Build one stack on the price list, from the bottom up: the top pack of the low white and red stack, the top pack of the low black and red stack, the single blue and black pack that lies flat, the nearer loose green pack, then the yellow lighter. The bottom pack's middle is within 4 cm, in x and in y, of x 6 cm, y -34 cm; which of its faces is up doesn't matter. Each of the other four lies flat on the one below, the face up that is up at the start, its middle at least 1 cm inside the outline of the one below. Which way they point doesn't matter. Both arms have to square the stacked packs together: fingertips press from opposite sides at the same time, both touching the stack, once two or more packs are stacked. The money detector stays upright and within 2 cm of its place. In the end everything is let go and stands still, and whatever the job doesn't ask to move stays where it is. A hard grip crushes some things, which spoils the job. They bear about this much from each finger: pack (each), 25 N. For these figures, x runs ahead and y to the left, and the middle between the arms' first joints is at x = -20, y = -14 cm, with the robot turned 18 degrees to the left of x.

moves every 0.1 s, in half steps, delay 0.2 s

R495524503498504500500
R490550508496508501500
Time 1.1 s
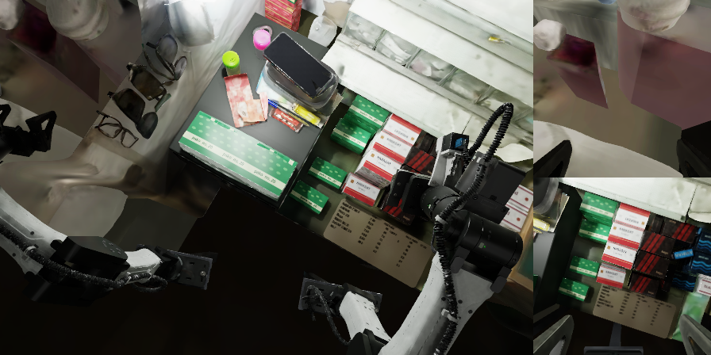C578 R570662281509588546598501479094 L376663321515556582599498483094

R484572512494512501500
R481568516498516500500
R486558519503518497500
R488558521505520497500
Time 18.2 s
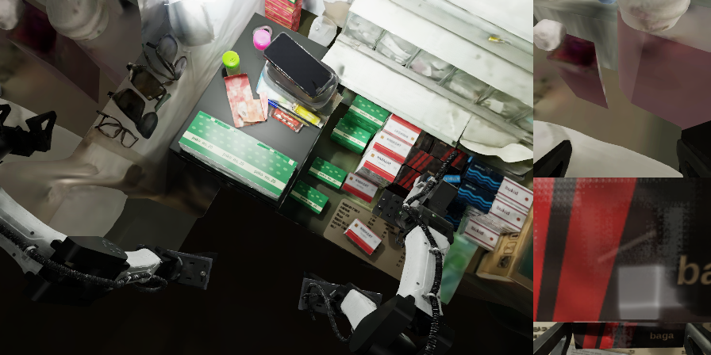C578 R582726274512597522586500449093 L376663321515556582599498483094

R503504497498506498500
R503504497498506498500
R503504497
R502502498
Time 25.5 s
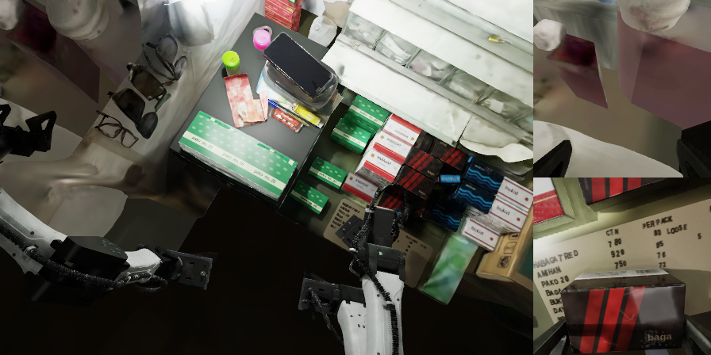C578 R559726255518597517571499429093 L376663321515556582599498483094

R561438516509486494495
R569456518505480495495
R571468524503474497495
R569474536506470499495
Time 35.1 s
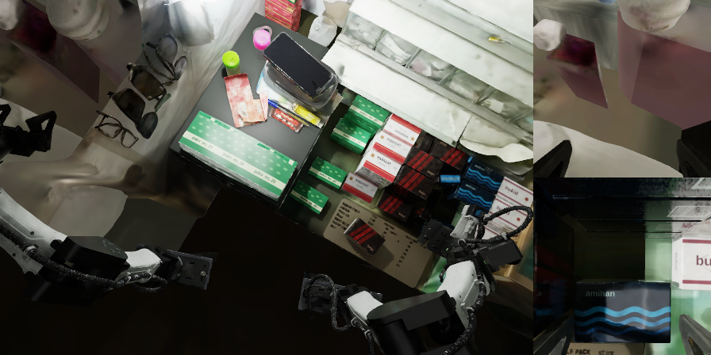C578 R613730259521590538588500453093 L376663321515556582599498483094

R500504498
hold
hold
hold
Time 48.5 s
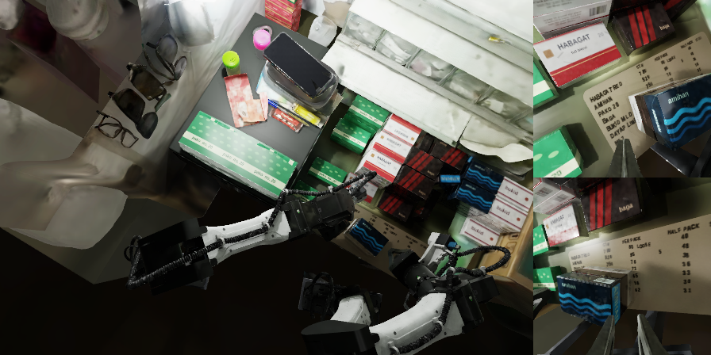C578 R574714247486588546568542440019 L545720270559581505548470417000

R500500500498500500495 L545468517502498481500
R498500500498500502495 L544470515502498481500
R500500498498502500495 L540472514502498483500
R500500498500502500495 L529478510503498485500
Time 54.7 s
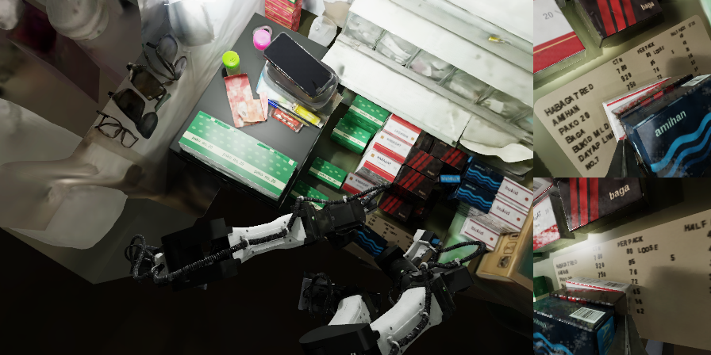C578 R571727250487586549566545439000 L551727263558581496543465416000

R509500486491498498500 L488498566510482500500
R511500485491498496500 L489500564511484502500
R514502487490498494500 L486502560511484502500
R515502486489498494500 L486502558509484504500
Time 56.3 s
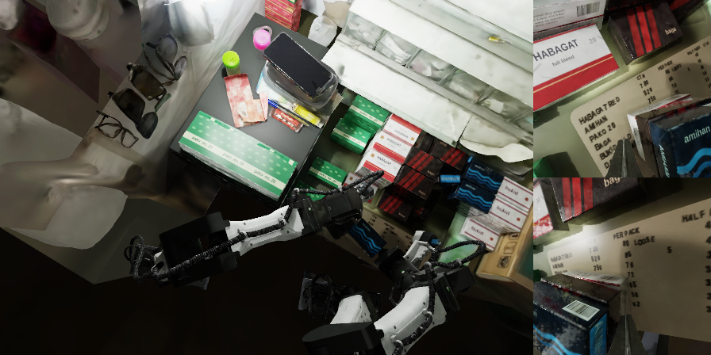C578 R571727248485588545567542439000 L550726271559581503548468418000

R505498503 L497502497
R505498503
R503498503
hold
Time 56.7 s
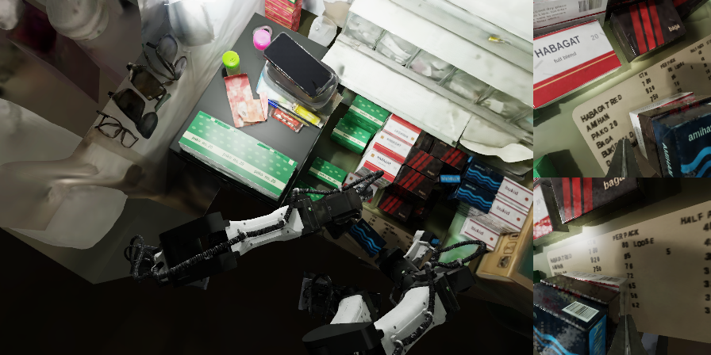C578 R571727248486588545567542439000 L550727270558581503548469418000

hold
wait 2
R510492492 L504468499501500494500
R522484481 L506438501503500487500
R517452482 L511392502507498478514
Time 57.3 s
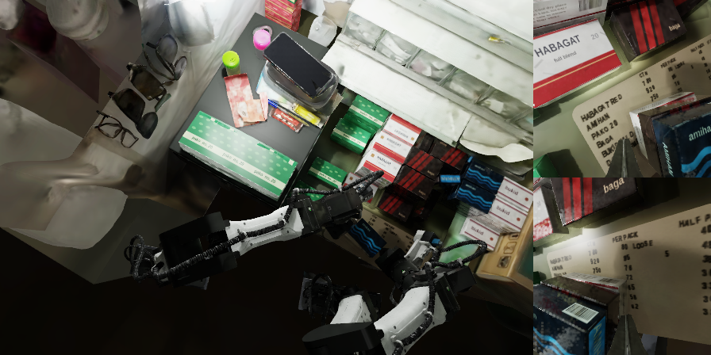C578 R572726249487588545567541439000 L550727270558581503548469418000

R497428486500496508500 L515346505514498468506
R476432493500486510507 L514330509518492471513
R464448494502482510507 L511340514520488477508
R457464491503480512507 L505360515519484486507
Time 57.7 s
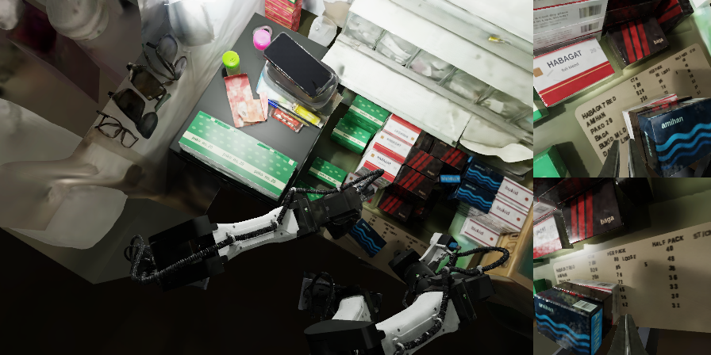C578 R579716248493588547569538438000 L550714271564576506547468417009

R459478492503482514500 L500400508514486491500
R462480502508478509507 L488414521515484493516
R457484509511472506506 L478414540517480492516
R454482516515466505500 L474400559520476489508
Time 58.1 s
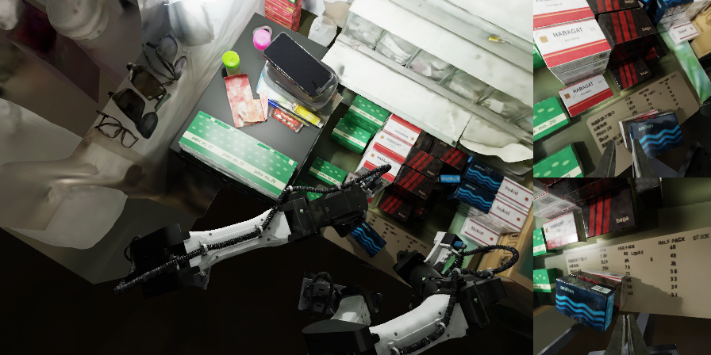C578 R577712247489588546573538444007 L550701274566574516550474418023

R462484514513472505500 L484404549518482488500
R456484522515470503507 L477416562517482486513
R447486528515468503507 L471434572518482488513
R438486534517464502500 L461444584520482489507
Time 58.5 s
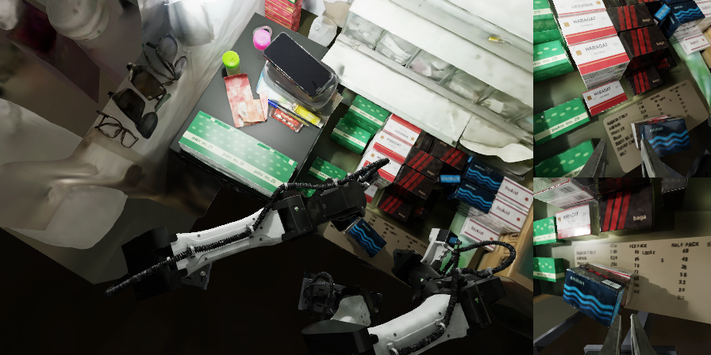C578 R574710248486586548580539454012 L547695281564572526557479421037

R446490524513472505500 L469450566518486490500
R440496527514474507507 L468456562518488490512
R433500531514472507507 L467462564520488489512
R423502539513468505500 L462464578522486487506
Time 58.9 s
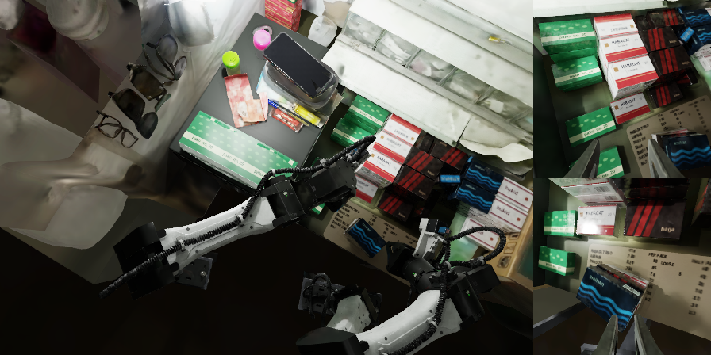C578 R570708253482584551588537469018 L541692292561571536563483424049

R438506528512478508500 L473460565519488486500
R451510527512480508507 L478454566521490485512
R455512526512480508507 L478450568523490485512
R448512532511474506500 L470452580525488484506
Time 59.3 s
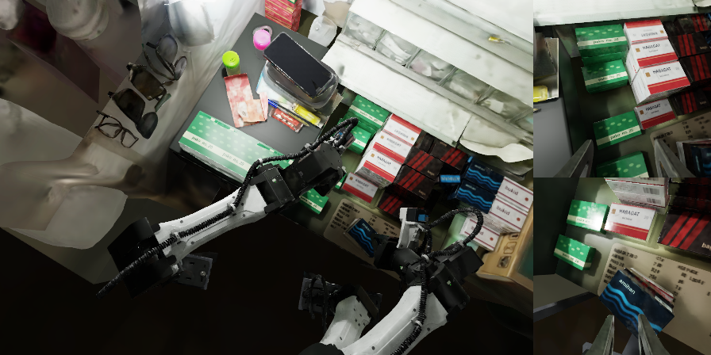C578 R562706258476582552592535486025 L535693302558569543568487428061

R456510524510480506500 L476454567523490485500
R458508523511482506507 L476456567523490485511
R456510526511480506507 L476456569523490485511
R447512530513472503500 L470458580524488487506
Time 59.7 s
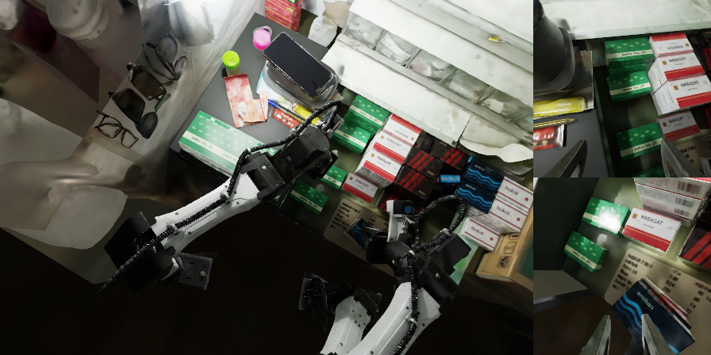C578 R557706262472581552594534499031 L530693313556566550572491431072

R458510523510480506500 L479460566522492487500
R458510525511480504507 L484484559524488487517
R455510528513476503507 L486510558528486488517
R447512530513470501500 L483526561528482490508
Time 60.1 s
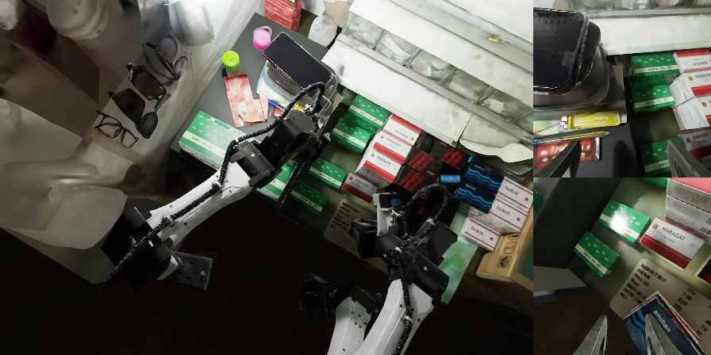C578 R551706266467579552594531513038 L524691324554561558576494435085

R441510537515466501507 L489510554525484491500
R436512545516460499507 L500488539520490489500
R429518550516456499510 L509470525518494488500
R430522554518456496507 L508472519514496489500
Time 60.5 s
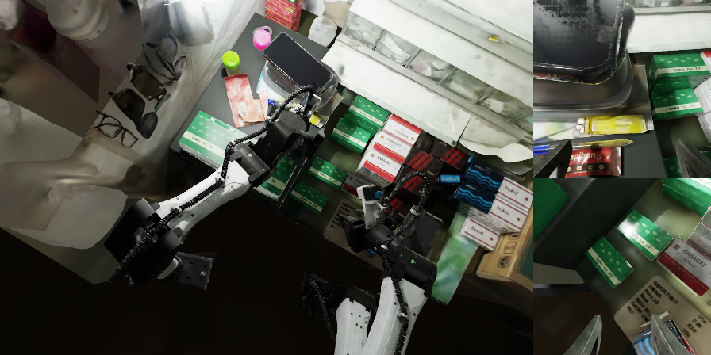C578 R543706272460576551590525535047 L521698329550557565580498440093

R436526553520456496510 L505480513510496492500
R443528549521456493507 L504484511509498492500
R454536541523454491510 L504488509507498494500
R458540534525450491507 L503492505505498495500
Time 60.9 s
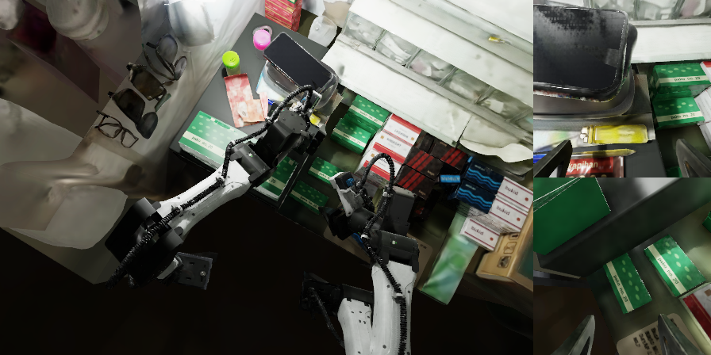C578 R532709280450574545579518559061 L522696331551553568581498441093

R466544524525448491510 L501496504
R472546514523450493507
R477540507519456494500
R480536500516466499500
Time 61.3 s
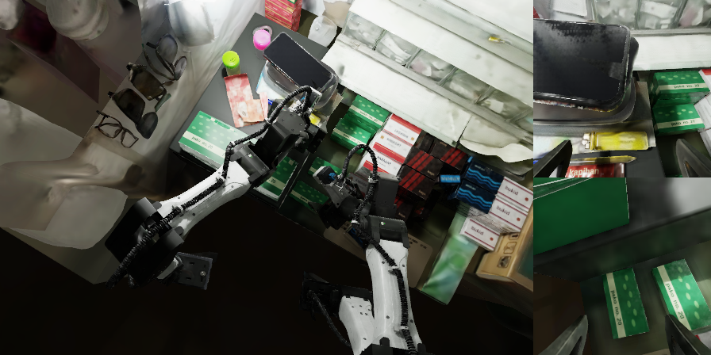C578 R529714285446574541567509574072 L522695331552550570581498441093

R480534494511476502500
R481534490507482503500
R483536487503486503500
R485536487501486504500
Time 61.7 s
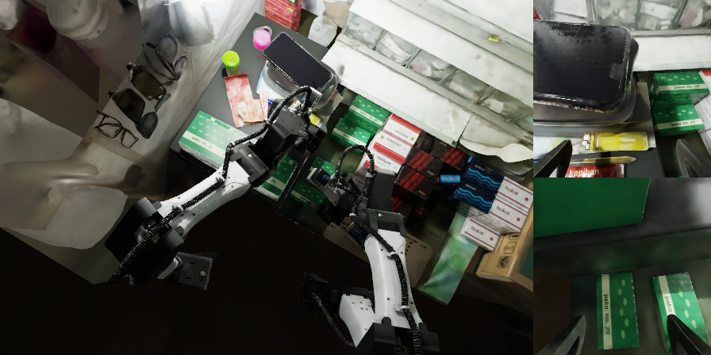C578 R528717286444573540559501581072 L522694331552550570581498441093

R485538487499488506500
R484534485499490506500
R484528485497490507500
R486520485497492507500
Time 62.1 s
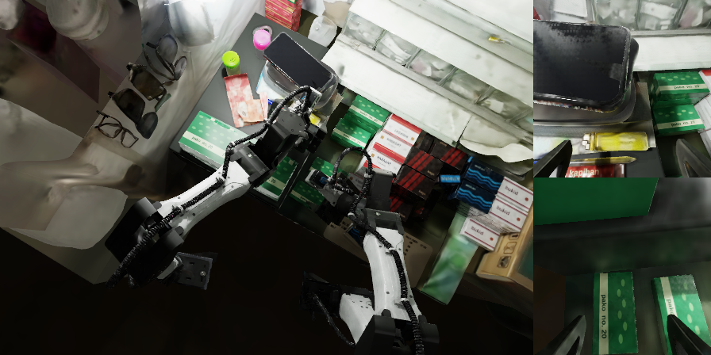C578 R528719286444573539557499582072 L522694331552550570581498441093

R486518485497492507500
R486516485497492507500
R486518485497492507500
R489516486497494505500
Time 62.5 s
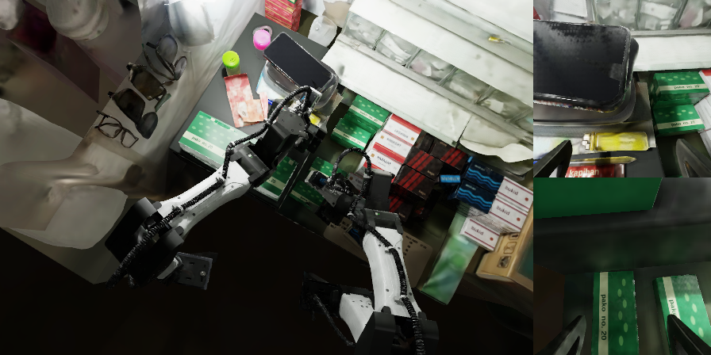C578 R527720286443572539556499583072 L522695331552550570581498441093

R492512490
R495504495
hold
hold
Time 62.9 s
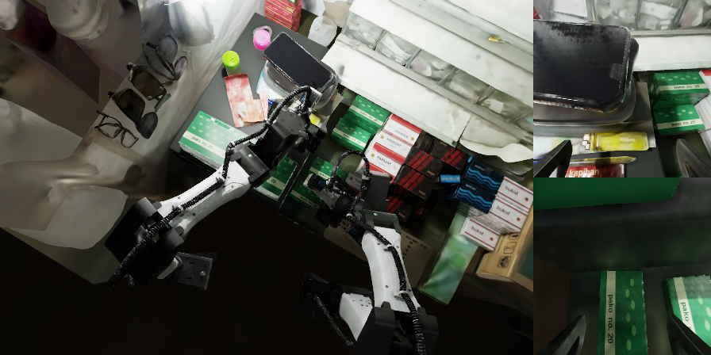C578 R526722285441572537554501584072 L522695331552550570581498441093

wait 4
R492516502 L501516512497502505500
R486528503 L501528522495502505500
R489528504 L501526524495502505500
R496524509 L505514522499504504500
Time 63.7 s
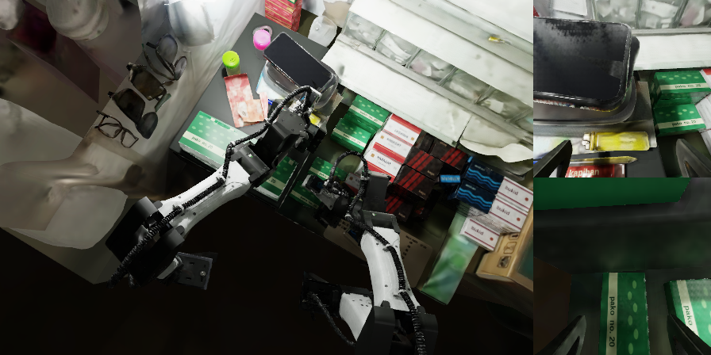C578 R524724284440571535552501586072 L521698333550552569582499442093

R503520516502506500500 L513496514500506500500
R503522512 L517490513502508500500
R504518509 L517486515502508500500
R504512509 L517484513504506499500
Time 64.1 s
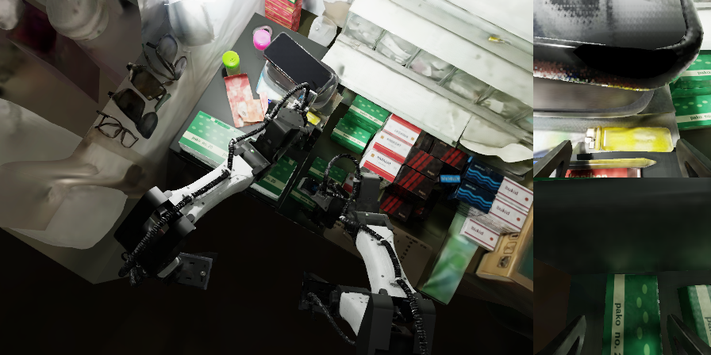C578 R523729284439571535551502586072 L520705334547557567582500443093

R504512509 L517484511504506499500
R506516509 L514492507
R505518505498506498500 L514496509500506500500
R506514507 L514498507
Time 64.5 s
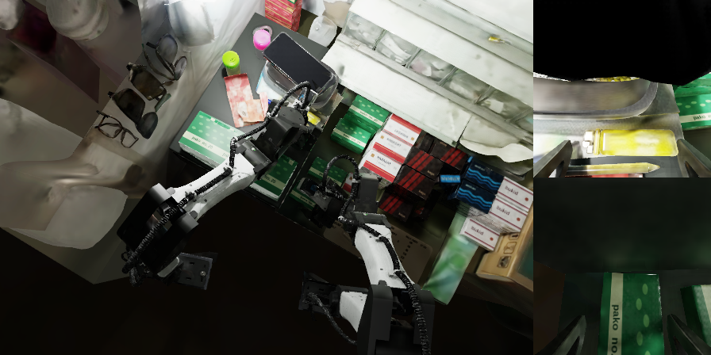C578 R523731284439571535551501586072 L520706335547557567582500443093

R506508507 L513498505
R506504507 L511498504
R505502505 L511498504
R505502503498506498500 L511498504
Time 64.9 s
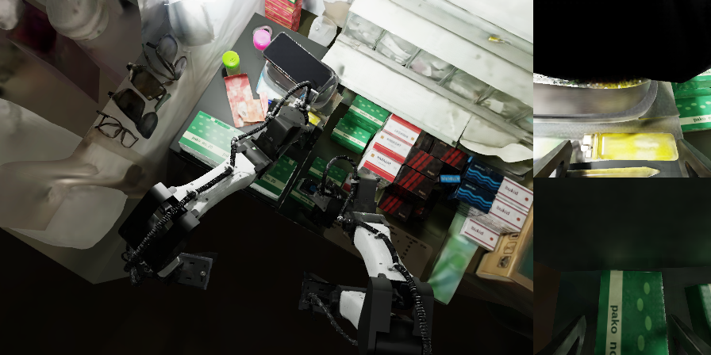C578 R523732285439571536551501586072 L520706335547557567582500443093

R505502503498506498500 L511498504
R505502503 L509498502
R505502503 L504498499
R505502503
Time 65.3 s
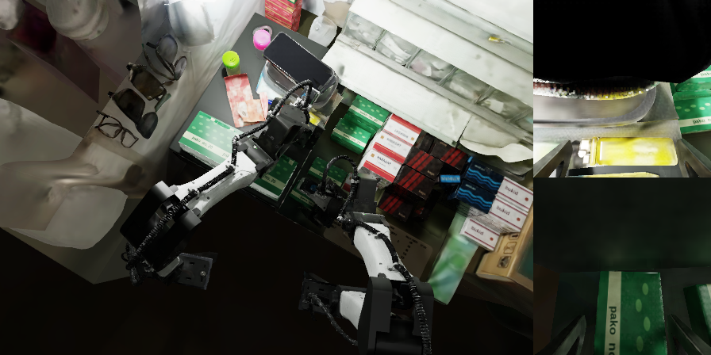C578 R523732285439571536552501585072 L522706336548557567581500441093

R504502501
hold
hold
hold
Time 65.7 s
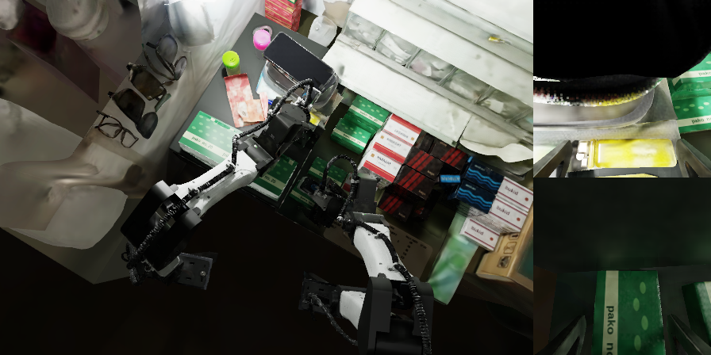C578 R523733285440572536553502585072 L522706336549557566580500441093

hold
hold
R500498500500500500495 L500498500500500500495
R500498500500500500495 L500498500500500500495
R500498500500500500495 L500498500500500500495
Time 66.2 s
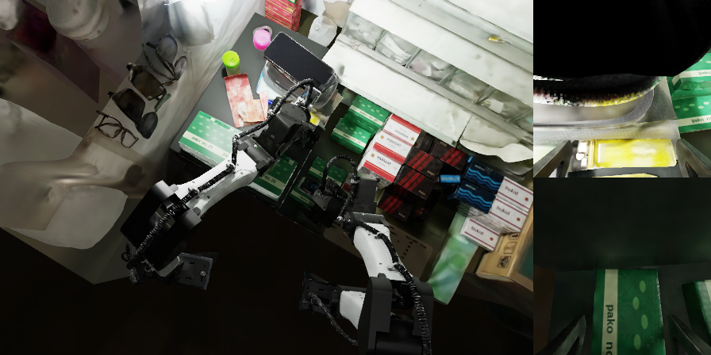C578 R524733285441572536553501585071 L522706336549557566580500441092

R500498500500500500495 L500498500500500500495
R500498500500500500495 L500498500500500500495
R500498500500500500495 L500498500502500500495
R500498500500500500495 L500498500502500500495
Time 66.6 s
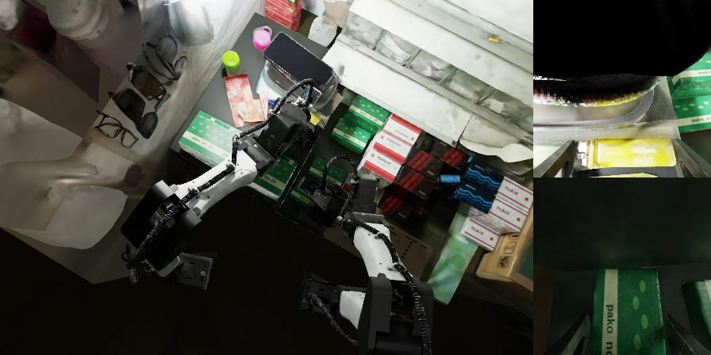C578 R524733285441572536553501585063 L522706336549558566580500440084

R500498500500500500495 L500498500502500500495
R500498500500500500495
R500498500500500500495
R500498500500500500495
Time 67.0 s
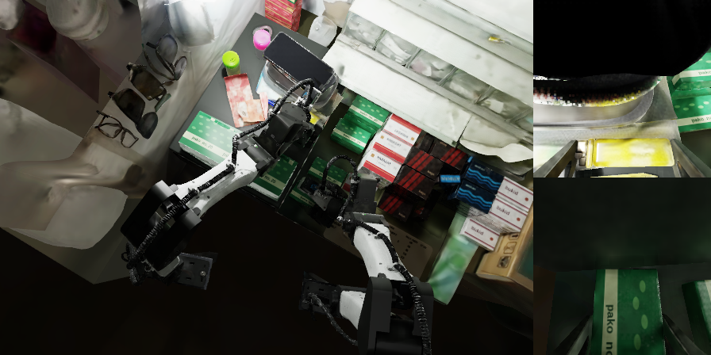C578 R524733285441572536553501585057 L522706336549558566580500440081

R500498500500500500495 L500498500500500500508
hold
hold
hold
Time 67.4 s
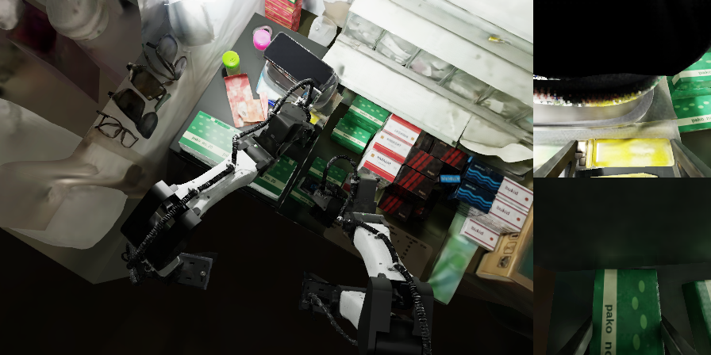C578 R524733285441572536553501585051 L522706336549558566580500440081

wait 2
R500484500
R500470500
R504454501 L500480500503500497500
R509444502 L498460498507500494500
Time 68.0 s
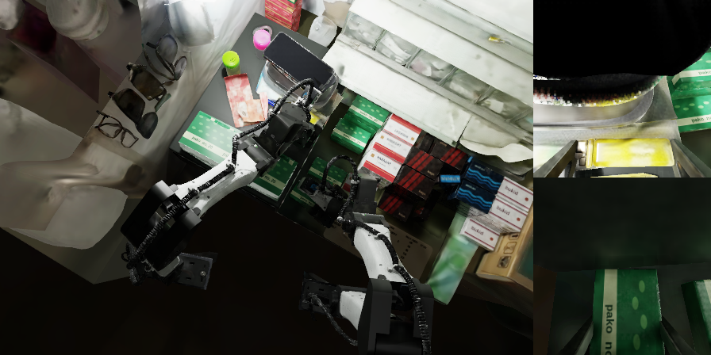C578 R524731284441572536553502584051 L522706336549558566580500440081

R513440501 L498440498510500490500
R514442497 L497420497514500487500
R511460496 L498422498514498487500
R507478496 L500434500512498487500
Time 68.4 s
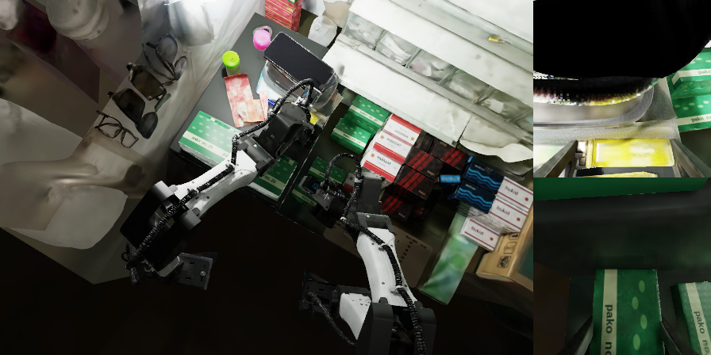C578 R525723284441572537554501584051 L521704336549557566580500440081

R503492497 L500454500509498492500
R503492503 L500464500507498492500
R504490507504496501500 L500464500507500492500
R502488510507496503500 L502462502507500492500
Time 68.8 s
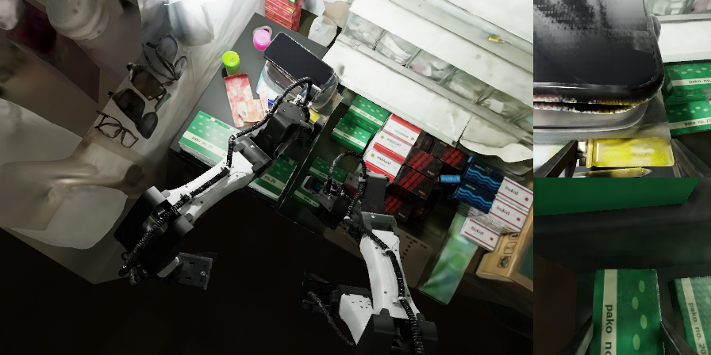C578 R525721283441573535554503584051 L521700336550555567580500440081

R502490510505496503500 L502464502507500492500
R497492507 L502470502507498494500
R497496503 L502480502505498495500
R496500499 L502490502
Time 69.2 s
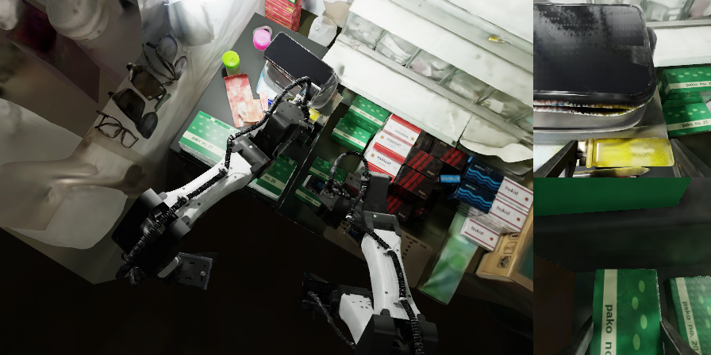C578 R526720284441572537553500584051 L521697335551553568580499440081

R495504497 L501494504
R498504498 L503496503
L503496503
L501498504
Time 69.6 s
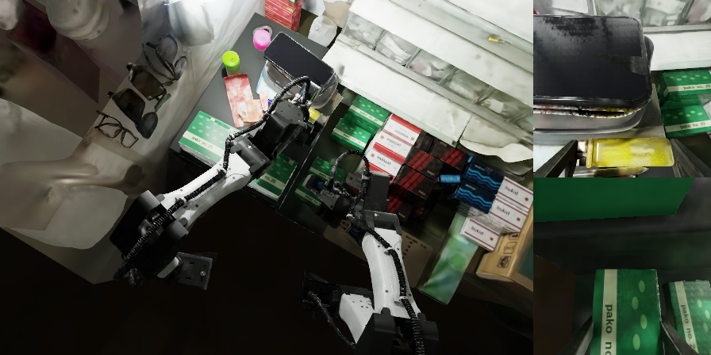C578 R525720284440571536552501585051 L521696335551552568580499440081

hold
hold
hold
L498504500
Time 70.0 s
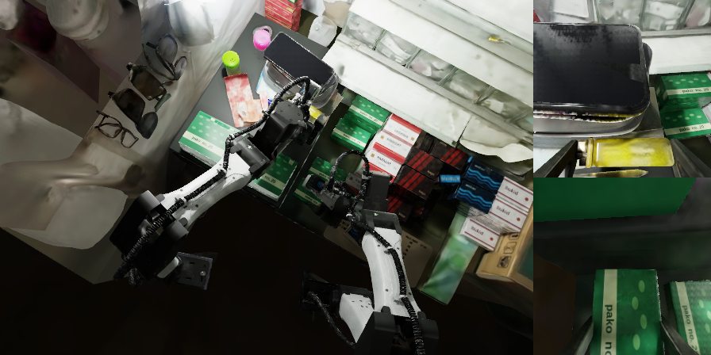C578 R525720284440571536552502585051 L522695336552550569580499440081

L498506498
L500506498
R510480492500508500500 L500506498
R519460486500514500500 L498506498
R540450469502516500500 L498506498
R554450458502518500500 L500506498
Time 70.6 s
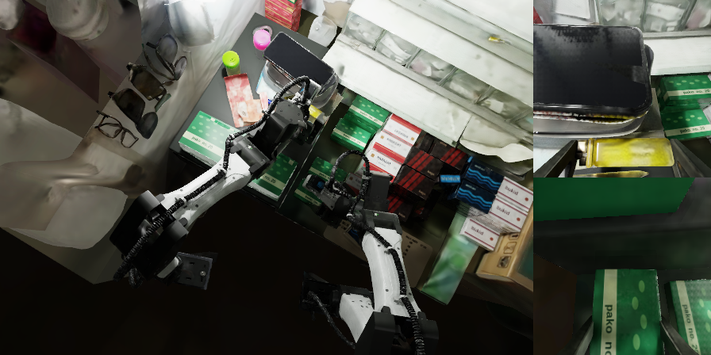C578 R526719283440571537554502584051 L521695336552550569581499441081

R558462448498516500500 L500504498
R554476437496508501500 L500506498
R553482431498504500500 L498506500
R549484432500502500500 L500506498
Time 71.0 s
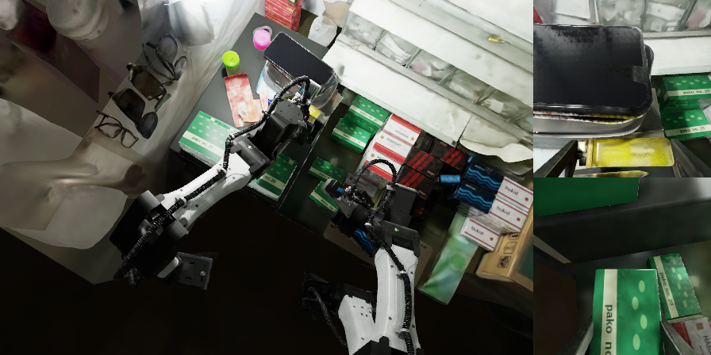C578 R537713278446571545565502576051 L521695336552550569581499441081

R546486431502500500500 L500504498
R546484431502496500500 L500504498
R542486431502496500500 L498504500
R518490449500490502500 L498504500
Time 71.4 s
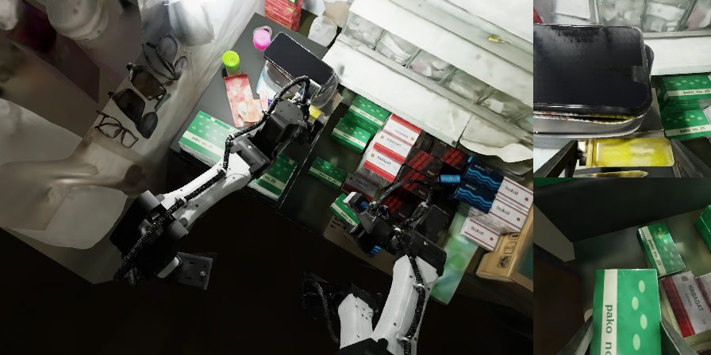C578 R551711268451572550572501569051 L521695336552550569581499441081

R504498454501490504500 L500504498
R505502458499494504500 L500504498
R513502458499500504500 L500504498
R510502463499500504500
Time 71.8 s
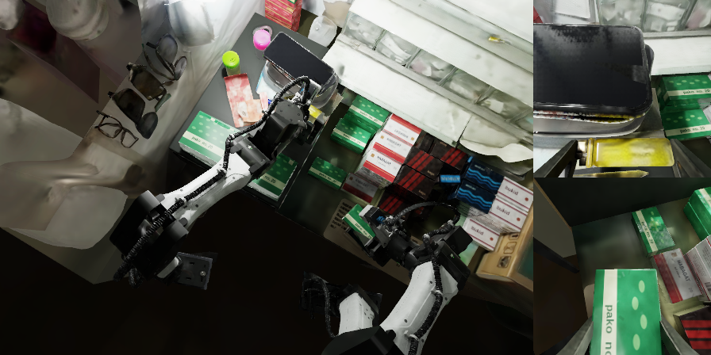C578 R556711263452572551572500569051 L521695336551550569581499441081

R503500469
R496500474497496505500
R491504479495496505500
R486510483495496505500
